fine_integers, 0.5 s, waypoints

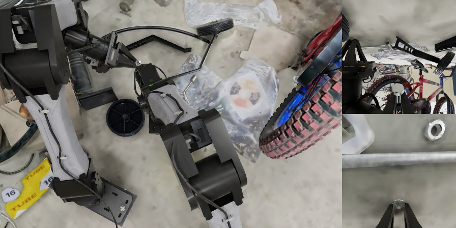R 252 128 11, -2 -1 -100, -89 -45 2, 16. L 348 260 115, 23 -81 -55, 96 29 -2, 7. Camera 90 17 851, 23 11 -97, 45 -89 0
25206,12770,1125,26639,-16361,-185,1572,34787,26021,11452,13306,18108,-7450,706

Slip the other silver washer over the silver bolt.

27198,14633,9157,29802,-13193,305,1012,34894,25748,12147,13314,18089,-7423,0
